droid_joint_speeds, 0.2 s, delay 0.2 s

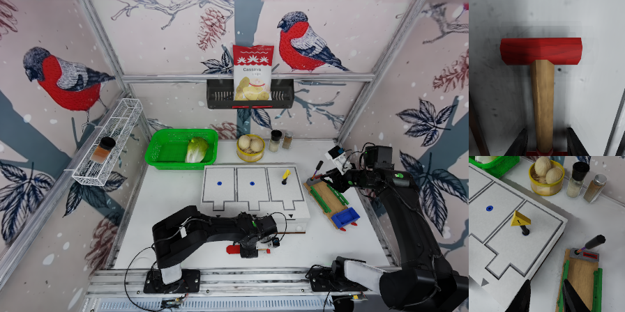R joints -10 68 71 -57 -31 -35, 303 -273 265, 57 41 -71, 58 -82 -1, 33. L joints -68 103 58 -41 2 22, 114 16 15, 0 -8 -100, -100 0 0, 37. Camera -113 78 878, 65 -1 -76, -1 -100 0

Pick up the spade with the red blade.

[0.00, 0.00, 0.00, 0.00, 0.00, 0.00, 0.64, -0.01, 0.01, 0.00, 0.01, 0.03, 0.01, 0.65]
